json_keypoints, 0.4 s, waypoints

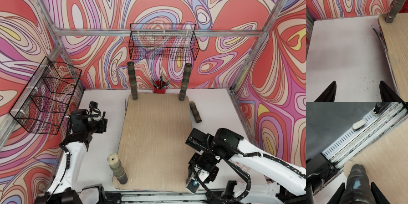R 53 -116 207, -27 25 -93, 64 77 2, 40. L 342 326 190, 77 -8 -63, -10 -99 0, 65. Camera -112 61 894, 63 -2 -78, -2 -100 1
{"right": {"points": [85.6, -145.7, 318.1, 33.4, -138.8, 206.1, 72.0, -92.8, 207.0]}, "left": {"points": [249.1, 335.4, 265.7, 337.1, 283.6, 189.7, 346.0, 368.1, 189.8]}}

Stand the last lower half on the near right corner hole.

{"right": {"points": [86.1, -147.0, 306.9, 36.0, -138.2, 194.9, 70.6, -97.3, 195.5]}, "left": {"points": [249.1, 335.3, 265.6, 337.1, 283.1, 189.6, 346.0, 368.5, 189.8]}}
